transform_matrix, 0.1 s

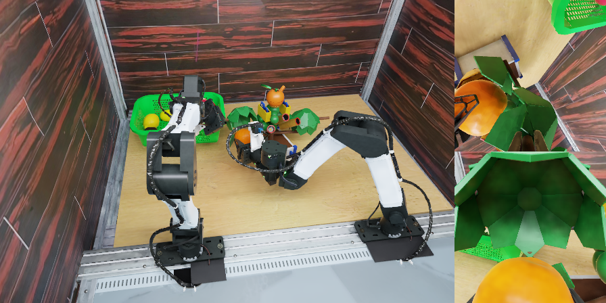R 321 97 148, 96 29 -2, 29 -96 -3, 65. L 345 171 215, 53 -58 -62, 84 25 48, 13. Camera -462 256 835, 72 -9 -68, -12 -99 0
right matrix: 0.029 0.290 0.957 0.321 -0.022 -0.957 0.291 0.097 0.999 -0.030 -0.022 0.148; gripper: 0.065
left matrix: 0.126 0.840 0.527 0.345 0.777 0.247 -0.579 0.171 -0.617 0.483 -0.622 0.215; gripper: 0.013

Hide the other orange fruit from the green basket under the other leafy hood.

right matrix: 0.033 0.284 0.958 0.326 0.010 -0.959 0.284 0.095 0.999 0.000 -0.035 0.143; gripper: 0.053
left matrix: 0.115 0.846 0.520 0.343 0.772 0.253 -0.583 0.173 -0.625 0.469 -0.625 0.216
